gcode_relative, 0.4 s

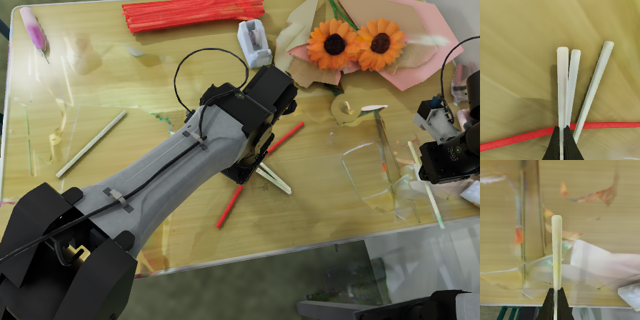R 249 -396 50, -1 1 -100, 1 -100 -1, 5. L 334 -65 26, 12 -16 -98, 71 -68 20, 5. Camera 119 36 621, 34 -14 -93, -18 -98 9

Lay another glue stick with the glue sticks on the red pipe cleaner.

T1 G91 G1 X0.0 Y0.0 Z0.0 A0.0 B0.0 C0.0 S0.0
T2 G91 G1 X0.0 Y0.1 Z0.7 A0.1 B0.3 C0.2 S20.2
